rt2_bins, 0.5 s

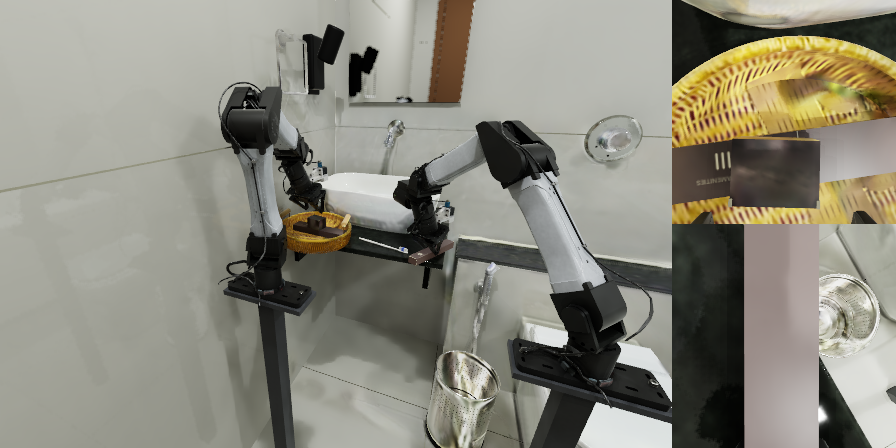R 356 -28 18, 37 -21 -91, -49 -87 0, 28. L 335 357 105, 47 -12 -87, -23 -97 1, 63. Camera -502 -73 429, 86 36 -38, 39 -92 0

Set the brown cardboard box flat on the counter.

0 128 128 128 128 128 128 183 128 128 128 128 128 128 82
